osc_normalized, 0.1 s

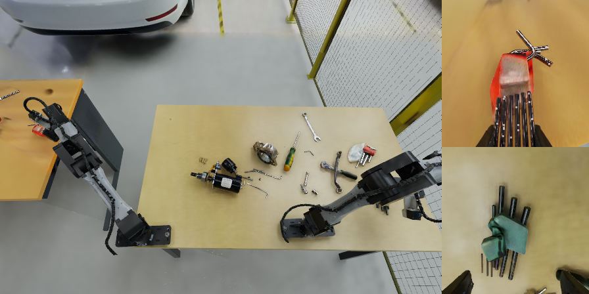R 95 -642 93, 4 -3 -100, 12 99 -2, 76. L 482 797 44, 24 79 -56, 95 -32 -4, 32. Camera -185 38 957, 52 -3 -86, -5 -100 1

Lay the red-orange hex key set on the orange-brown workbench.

[0.001, 0.002, -0.001, 0.004, -0.001, 0.000, -0.66, 0.001, -0.004, -0.004, 0.000, 0.000, 0.000, 1.00]
